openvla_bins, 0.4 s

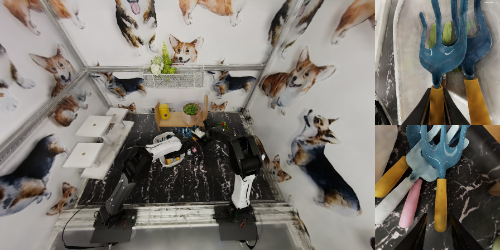R 90 124 881, -33 37 87, 67 -55 49, 42. L -139 200 816, -55 35 76, 82 4 58, 20. Camera 790, 0 -65 -76

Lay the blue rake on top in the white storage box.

128 132 132 128 128 128 119 128 130 130 129 129 127 0
